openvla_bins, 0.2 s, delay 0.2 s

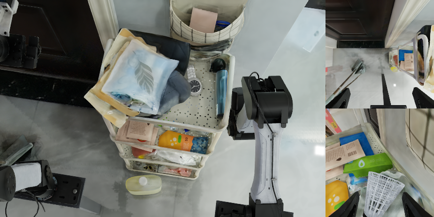R 117 -4 1285, -71 -24 66, 59 -71 38, 66. L -329 -136 857, 6 -15 99, 99 15 -4, 95. Camera 1299, 0 -32 -95

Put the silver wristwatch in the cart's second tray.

149 132 121 128 132 125 181 128 128 128 128 128 128 255
